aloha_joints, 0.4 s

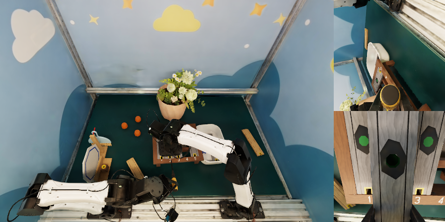R joints 58 116 106 -75 4 52, 229 31 130, 10 1 -99, 10 -100 0, 43. L joints -85 52 35 -20 -14 73, 64 15 173, 32 -76 -57, -31 49 -82, 19. Camera -125 58 890, 64 -1 -77, 0 -100 2
[-1.491, 0.905, 0.612, -0.343, -0.249, 1.273, 0.20, 1.007, 2.031, 1.851, -1.312, 0.073, 0.905, 0.46]

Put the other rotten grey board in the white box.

[-1.493, 0.905, 0.608, -0.344, -0.253, 1.278, 0.00, 1.012, 2.009, 1.851, -1.336, 0.082, 0.928, 0.00]
